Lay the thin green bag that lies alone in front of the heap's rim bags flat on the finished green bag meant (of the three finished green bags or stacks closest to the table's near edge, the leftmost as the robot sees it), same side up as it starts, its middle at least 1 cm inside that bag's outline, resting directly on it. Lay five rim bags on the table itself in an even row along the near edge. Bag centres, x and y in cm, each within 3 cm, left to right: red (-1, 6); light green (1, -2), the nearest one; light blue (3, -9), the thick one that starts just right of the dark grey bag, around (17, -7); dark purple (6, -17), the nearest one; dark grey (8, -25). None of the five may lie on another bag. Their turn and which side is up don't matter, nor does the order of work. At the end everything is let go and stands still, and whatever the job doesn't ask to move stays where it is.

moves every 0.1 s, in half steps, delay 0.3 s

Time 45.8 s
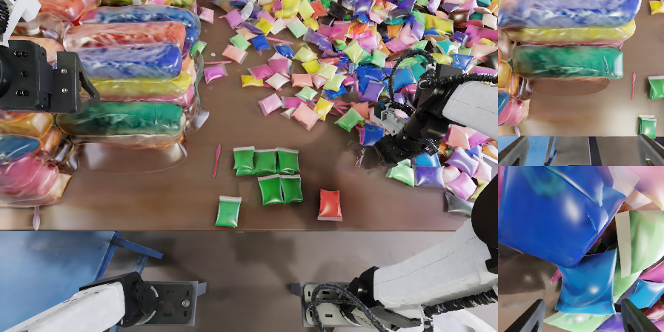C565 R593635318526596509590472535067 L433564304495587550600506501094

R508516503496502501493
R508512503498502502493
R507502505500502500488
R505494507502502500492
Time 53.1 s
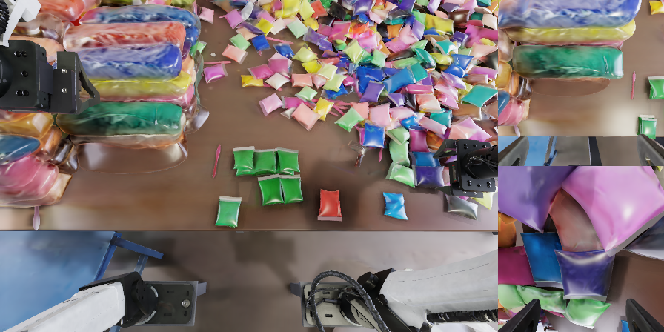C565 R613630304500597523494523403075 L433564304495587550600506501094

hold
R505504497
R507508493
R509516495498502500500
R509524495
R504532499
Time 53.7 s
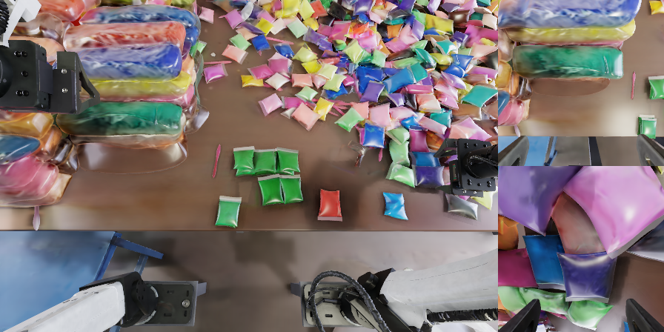C565 R614630305500597523493523403075 L433564304495587550600506501094

R502536500
R500536498
R495536495
R491532492
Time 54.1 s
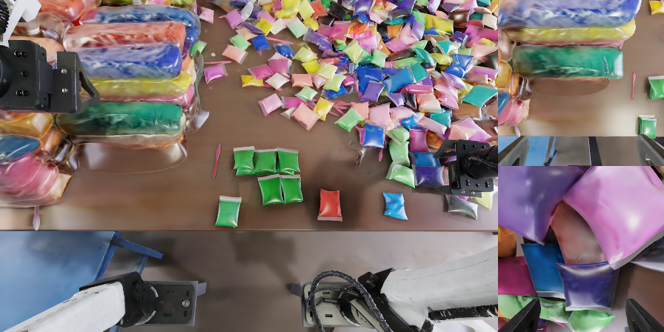C565 R615633305501597523492523403075 L433564304495587550600506501094

R487530490
R488524488
R486522486
R486522484495500503500
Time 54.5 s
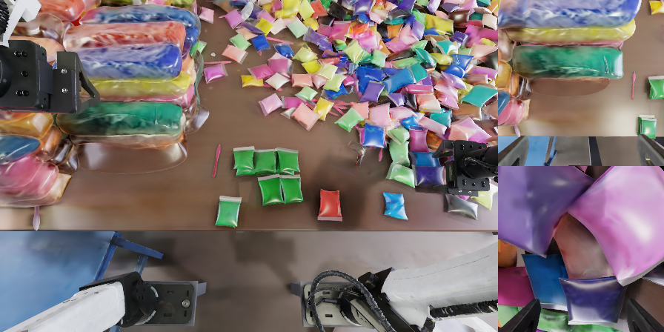C565 R617635307502597524492525403075 L433564304495587550600506501094

R485522483495500503500
R485522483493500503500
R486516488
R495508493498500500495
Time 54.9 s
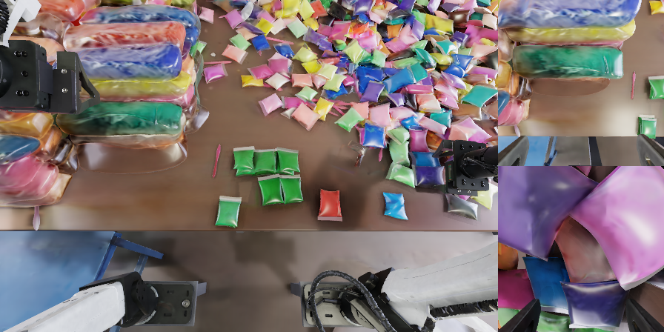C565 R617636307502597525492525403075 L433564304495587550600506501094

R499506494498500500495
R501506496498500500490
R500506498498500500490
R500506498498500500490
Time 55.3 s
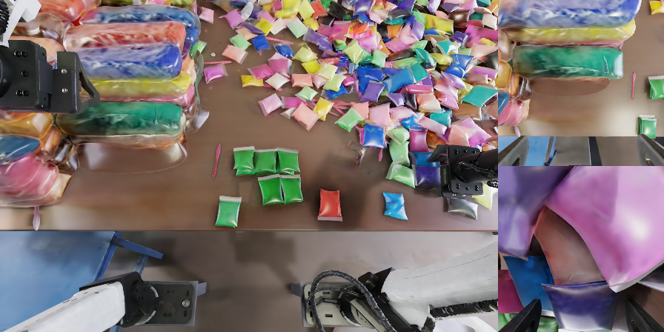C565 R615638305501597523492523403072 L433564304495587550600506501094

R500504498500500500490
R500504498500500500490
R500504498500500500490
R498502500498500500490
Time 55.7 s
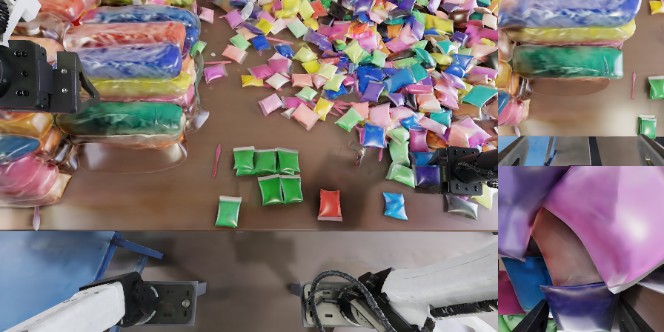C565 R615639305501597523491523403058 L433564304495587550600506501094

R498502500498500500490
R500502498498500500495
R499490494497500504495
R498478489495500507495
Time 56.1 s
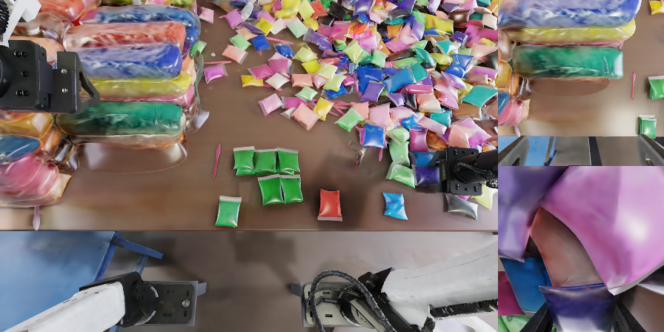C565 R615639305501597523492523403051 L433564304495587550600506501094

R497454483495498505505
R495430479495498503500
R496428473494482497500
R493426468493464493500
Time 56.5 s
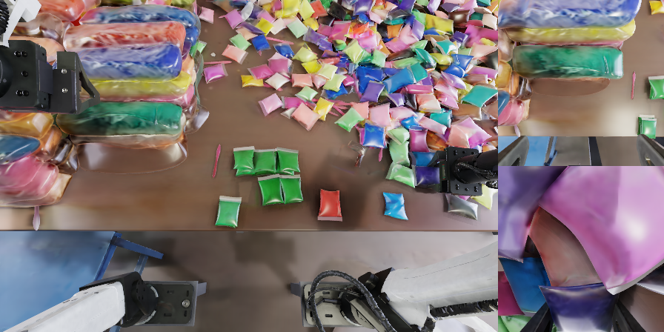C565 R615639305501598522491522403050 L433564304495587550600506501094

R489434468490434488500
R487446466486412488500
R484456463486394490500
R480464460483382491500
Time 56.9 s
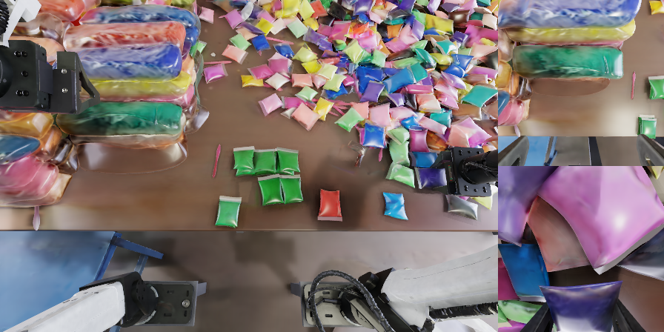C565 R614635302498598518499518402051 L433564304495587550600506501094

R477468458485374495500
R477472458484370497500
R474478459488372502500
R476484462489374506500
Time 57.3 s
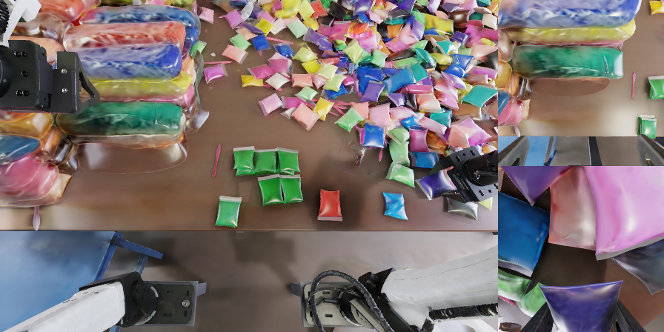C565 R612633298496599509545510411051 L433564304495587550600506501094

R477490466490388509500
R479494470490402511500
R480504472492416511500
R478514474494426511500
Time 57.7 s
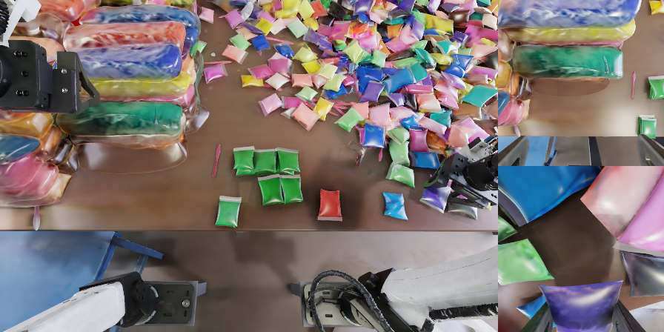C565 R609633293494600501586506450050 L433564304495587550600506501094

R479518478494446513500
R479522480493462515500
R484520487494478511500
R486514490497486508500
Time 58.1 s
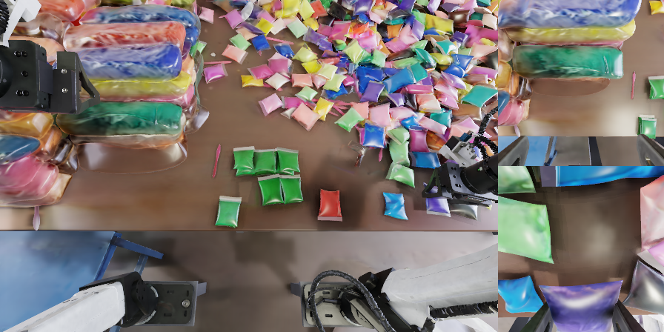C565 R607634290493600496599506486050 L433564304495587550600506501094

R489508492497490506500
R493506495499492504500
R492504497499494504500
R492504497499496504500
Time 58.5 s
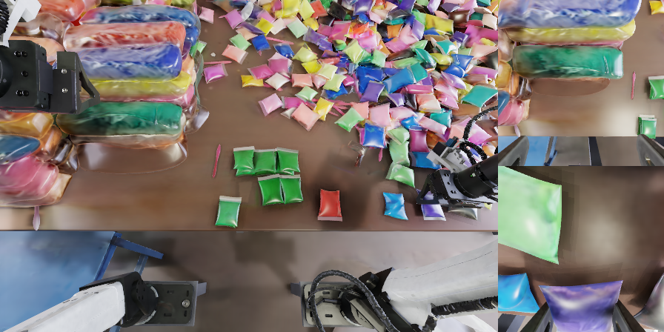C565 R606638288490599493599510496050 L433564304495587550600506501094

R490502496499496504500
R492502497499496506500
R490500496499496506515
R490500496499496506515
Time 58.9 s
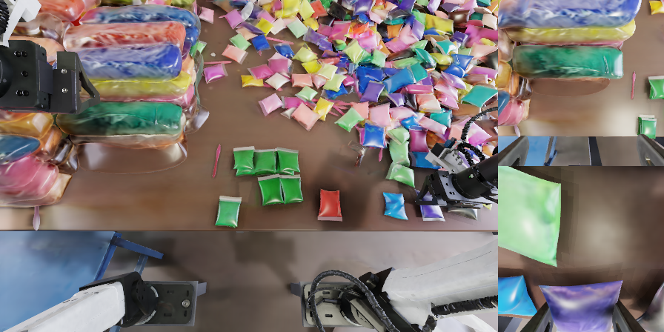C565 R606639289490599493599510497050 L433564304495587550600506501094

R492498497499496504510
R492498497499496504500
R492498497
R492498497
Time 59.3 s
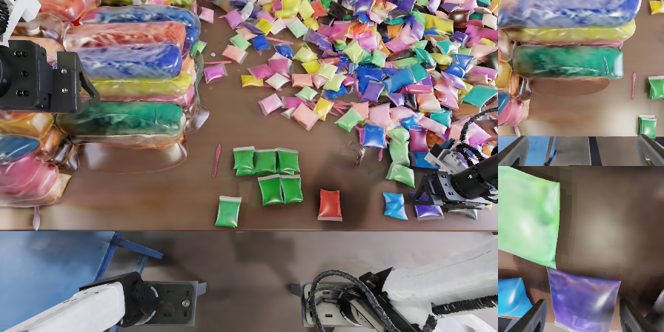C565 R606639288490599493599510497064 L433564304495587550600506501094

R492498497
R492498497
R492498497
R495498495
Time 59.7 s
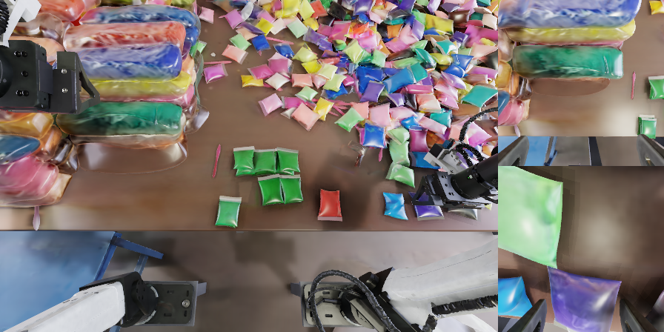C565 R606639288490599493599510498064 L433564304495587550600506501094

R495498495
R494498497
R494498497
R496498497
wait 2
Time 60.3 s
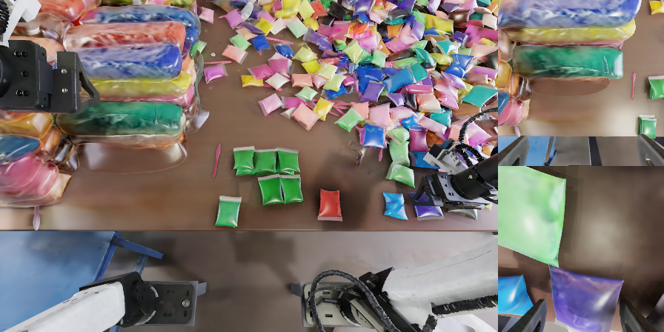C565 R605639288489599492599511499064 L433564304495587550600506501094

hold
hold
R502484502497500504500
R504470503495500507500
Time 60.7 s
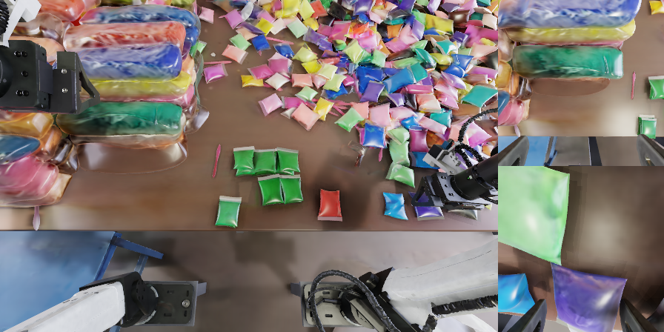C565 R605639288489599491599511499064 L433564304495587550600506501094

R509446508497500504500
R516428513503500496500
R499434530506512487500
R486442548508524477500
R471450578513542470523
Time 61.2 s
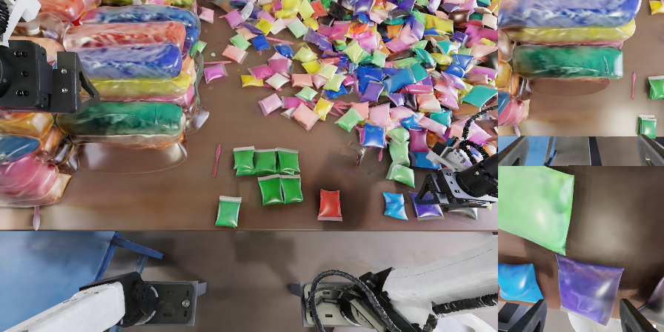C565 R605635288487599489599513498064 L433564304495587550600506501094

R468458598516558466523
R479484592517562470512
R494508584519560473500
R512518561516546478500
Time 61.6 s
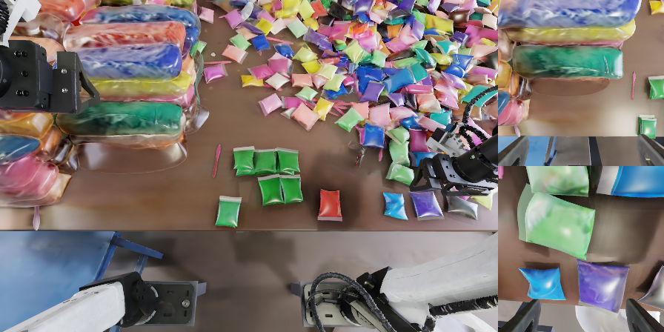C565 R600630295491599491599508491081 L433564304495587550600506501094

R522524540511534484500
R523518530508520487500
R522516524506514489500
R521512520506508489500
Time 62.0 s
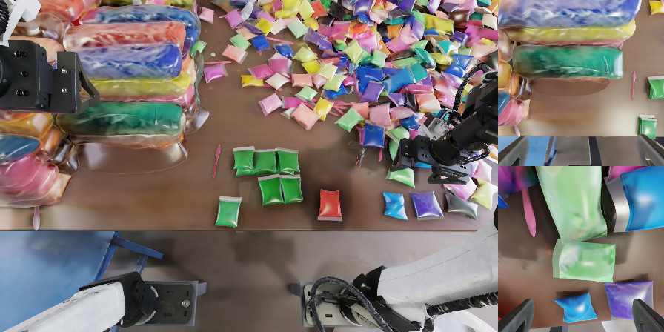C565 R595631304496600495595502469087 L433564304495587550600506501094

R521508520506506489500
R521508520506504489500
R519508519506504489500
R517506517506504491500
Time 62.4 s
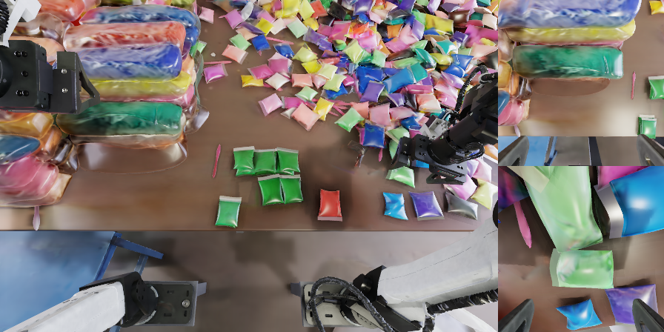C565 R596632305497600495593501464087 L433564304495587550600506501094

R512504512505502493500
R507502507
R501502504
R500498502
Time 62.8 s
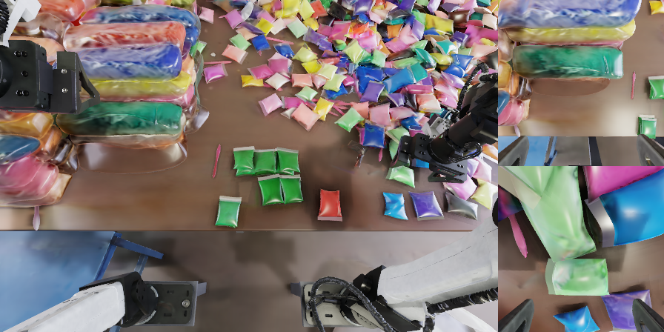C565 R598632306500600497593499463087 L433564304495587550600506501094

hold
hold
hold
R496508497500496502500
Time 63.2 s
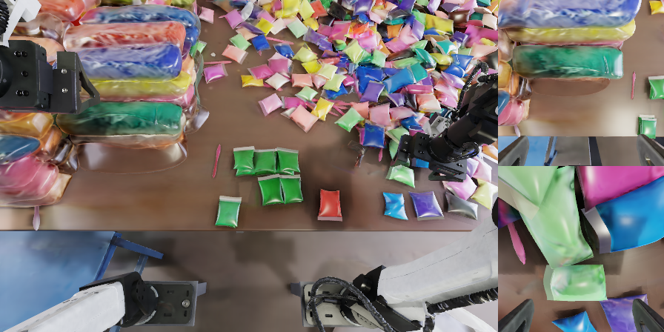C565 R599633307502600498593498462087 L433564304495587550600506501094

R496518497500494502500
R496530499500494502500
R498536502500494500500
R499536504502494500500
R499530506502494500500
R503520507502494498500
R503514507502494498500
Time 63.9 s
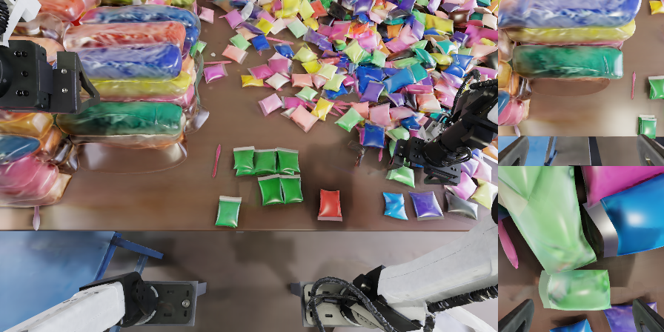C565 R598637306501600497593498462087 L433564304495587550600506501094

R501508506502494500500
R499506504
R500504502
hold
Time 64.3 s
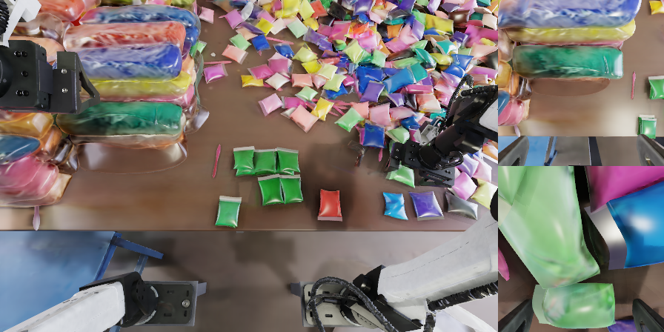C565 R598640306502600498593498463087 L433564304495587550600506501094

hold
hold
R500502502500496500495
R500502502502498500495
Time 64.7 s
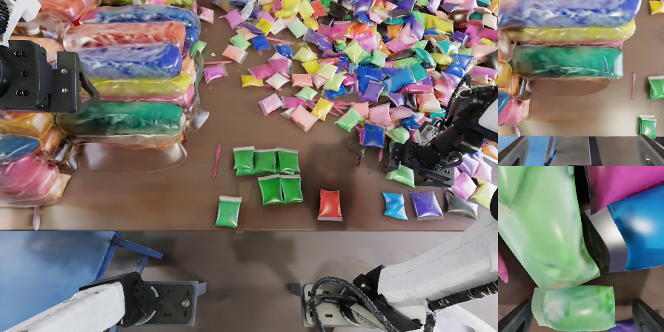C565 R598640307502600498593498463087 L433564304495587550600506501094

R500500502502498500490
R498500502500500500490
R498500500500500500490
R498500500500500500490
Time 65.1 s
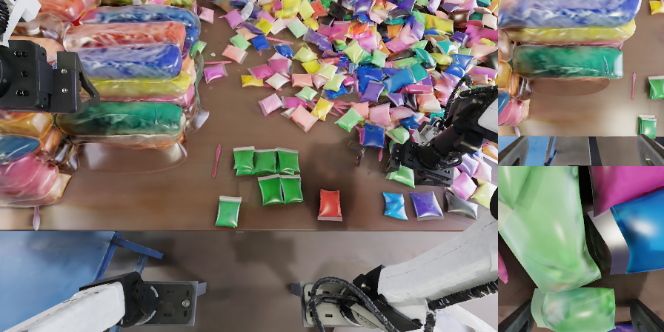C565 R598641307502600498594498465081 L433564304495587550600506501094

R498500500500500500490
R498500500500500500490
R500500500500500500490
R500500500500500500490
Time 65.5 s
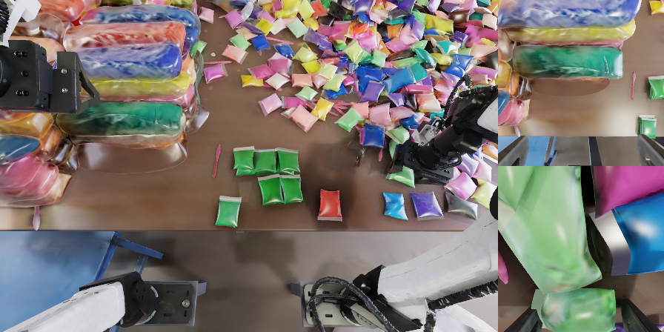C565 R598641307502600498594498465066 L433564304495587550600506501094

R500500500500500500490
R500500500500502500490
R500500500500502500490
R500500500500500500495
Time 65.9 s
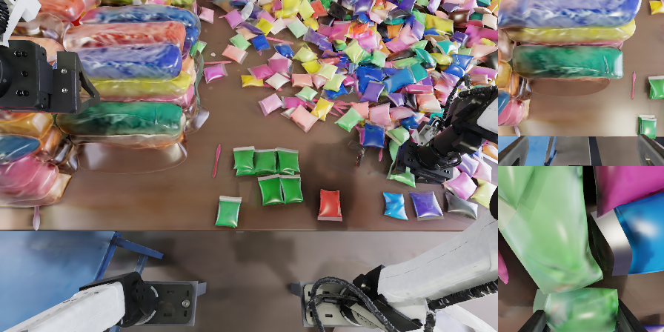C565 R598641307502600498594498465052 L433564304495587550600506501094

R494488499497500504495
R487476496493500505495
R481454495495500503505
R475430494
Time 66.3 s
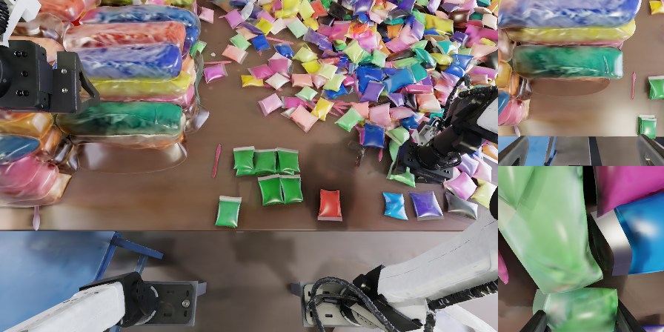C565 R598641307502600498594498465051 L433564304495587550600506501094

R460426481500498500500
R447422467504494499500
R415436437504480499500
R388462407498470502500
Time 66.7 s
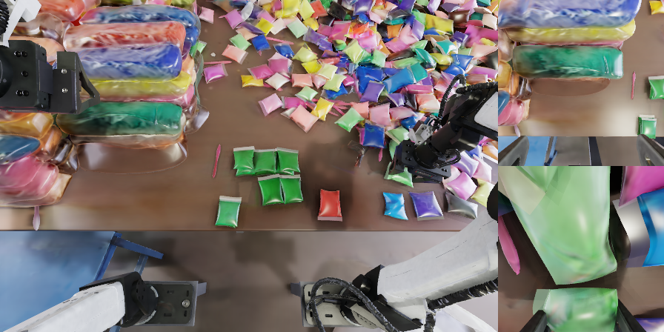C565 R595639306500600495595498468051 L433564304495587550600506501094

R383484400500464502500
R395490412507460497500
R427506437511468498500
R451520466511474498500
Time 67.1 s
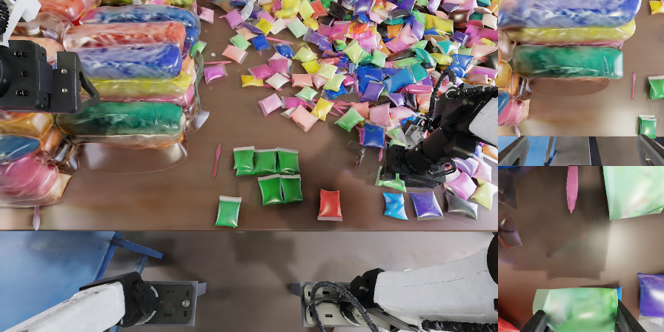C565 R581632298502600498598498478051 L433564304495587550600506501094

R481526493506486499500
R492524509502492500500
R501512516
R502514512
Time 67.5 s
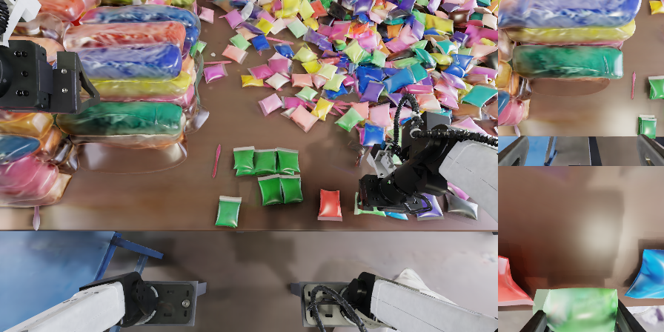C565 R568635285502600497600498495051 L433564304495587550600506501094

R503508509
R501506506
R501504504
R499504504
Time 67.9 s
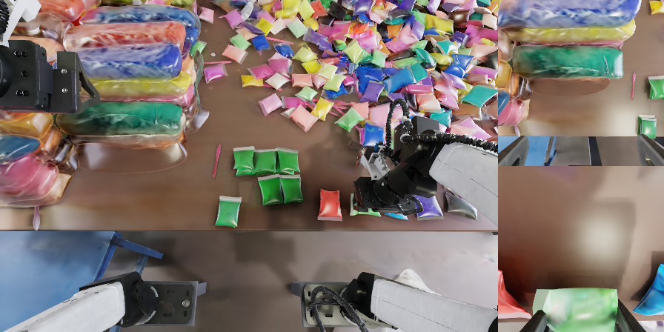C565 R568639286502600497600498497051 L433564304495587550600506501094

R500504502
hold
R500500502502498500514
R500500502502498500513
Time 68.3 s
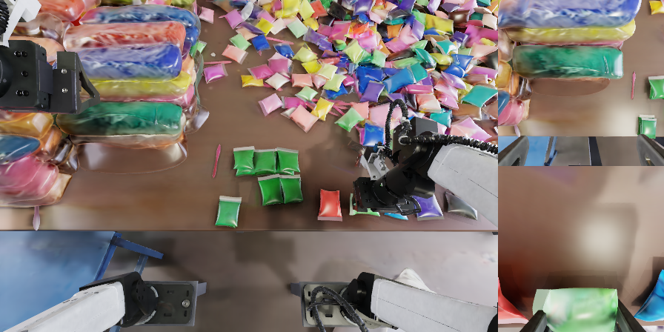C565 R568639287502600498600498497051 L433564304495587550600506501094

R500500502502498500508
hold
hold
hold
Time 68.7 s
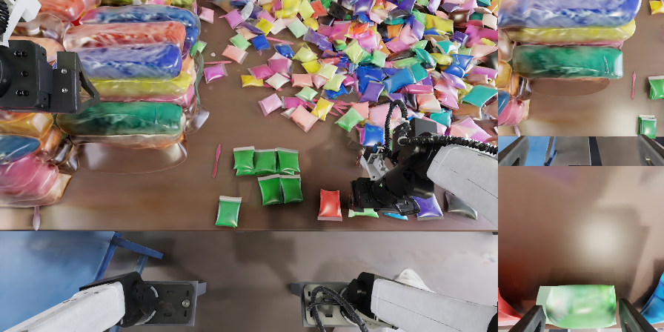C565 R568640287502600498600498497063 L433564304495587550600506501094

R500486500491500503500
R500474498483500505500
R500444498483502505500
R500416498487502504500
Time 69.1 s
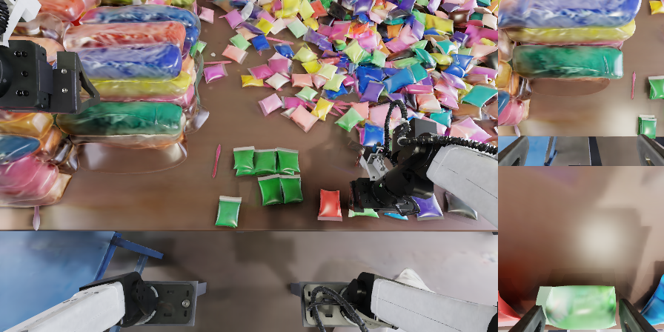C565 R568640287502600499600498498063 L433564304495587550600506501094

R504398487487502504500
R508390477485502506500
R527370470489502506531
R547356463491502507531
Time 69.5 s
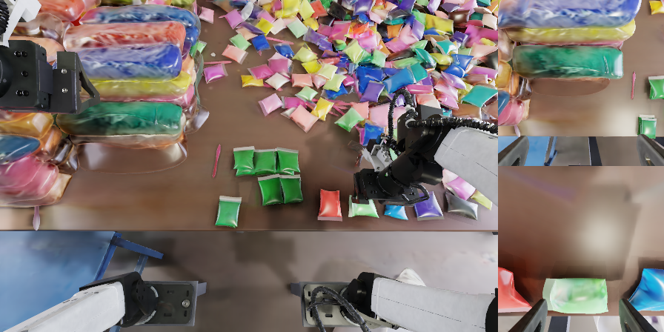C565 R568634289501600495600499498063 L433564304495587550600506501094

R554352456495502503516
R548356453500498502500
R532378451500494502500
R526396454500494500500
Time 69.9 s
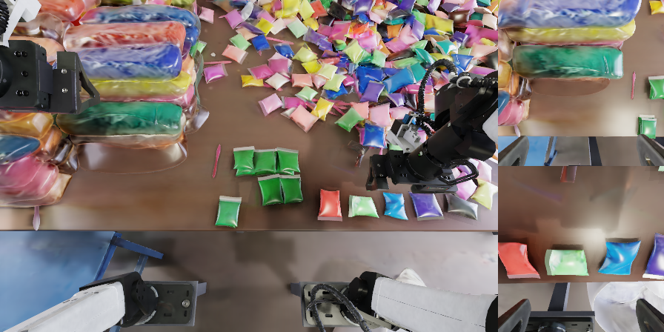C565 R575617291500600494600499496093 L433564304495587550600506501094

R513422458500494500500
R504440464500496500500
R497458469
R494468475
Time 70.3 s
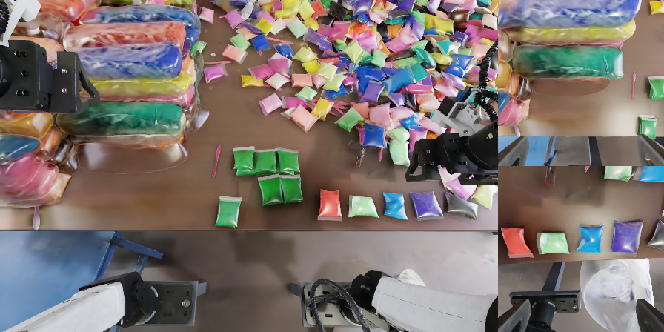C565 R584600289502600499600498497093 L433564304495587550600506501094

R495472479
R495472481
R497472481
R497472483
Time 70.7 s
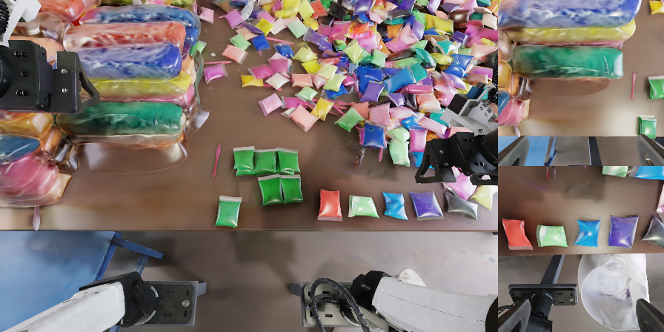C565 R584597287501600498600499499093 L433564304495587550600506501094

R496476485
R496486489
R497496493
hold
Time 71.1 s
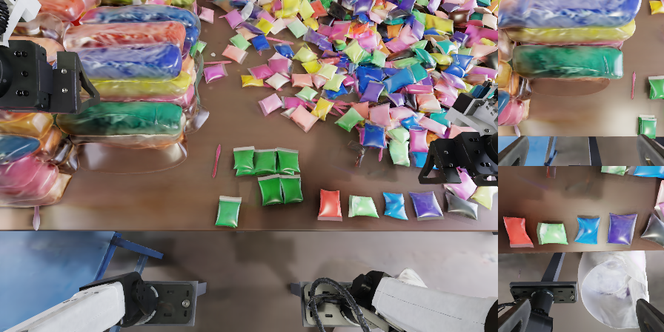C565 R584595286502600499600498499093 L433564304495587550600506501094

hold
hold
hold
R512508504505504495500
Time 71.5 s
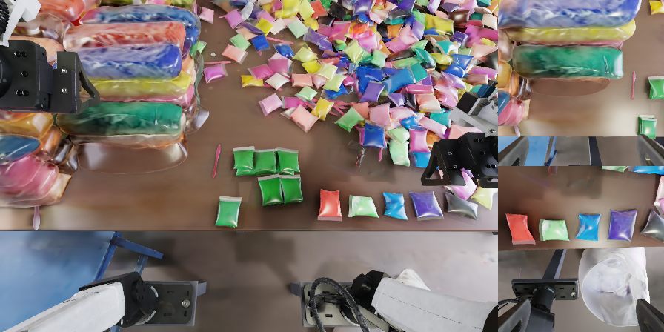C565 R584594284502600498600498498093 L433564304495587550600506501094

R524516504508508491500
R552540506508518489500
R577564513508526487500
R606590519504534487495
R629606527500538488495
R643620530498538488490
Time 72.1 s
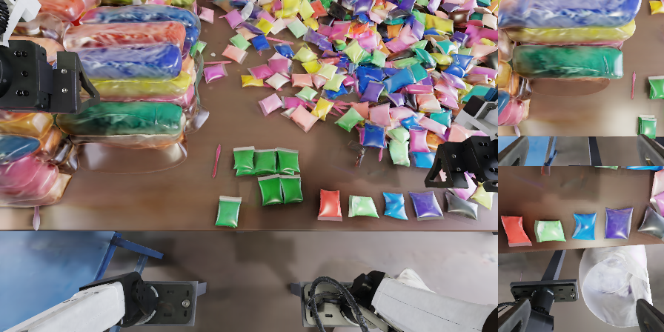C565 R587595283503600500600497493093 L433564304495587550600506501094

R647624530498538486491
R636618526501534484494
R628614523503530484500
R604604521502524486500
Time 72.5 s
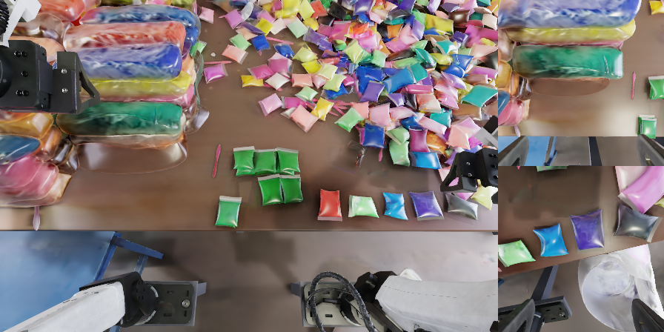C565 R604609284504600497597495474083 L433564304495587550600506501094

R584596518502518488500
R558574516500512490500
R540558513499508492500
R527542508499506494500
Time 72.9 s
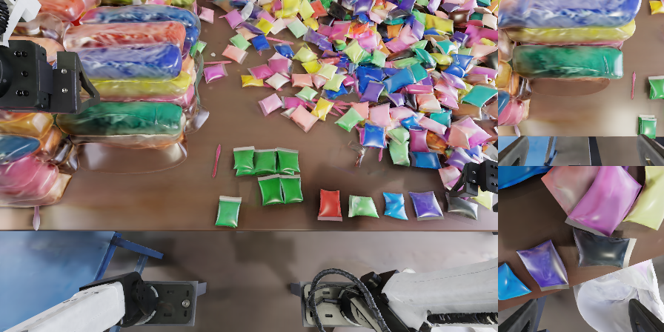C565 R620624285505600495592493461080 L433564304495587550600506501094

R521532508499504494500
R517528505499504494500
R516526503499504496500
R514526502497504495500
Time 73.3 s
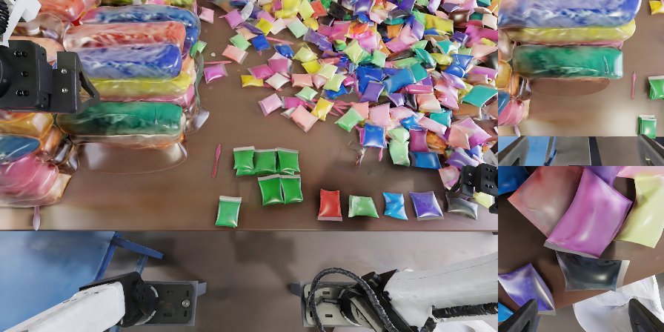C565 R624630286507600495591492459080 L433564304495587550600506501094

R514526502497504495500
R510524502
R506516501
R500510500
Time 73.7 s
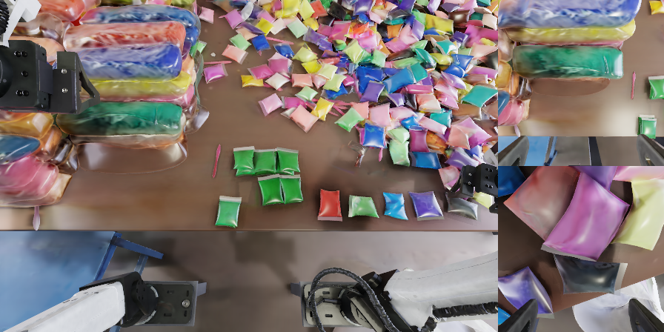C565 R625631287507600495591491459080 L433564304495587550600506501094

R496508497
R494506497
R494504499
R496502499
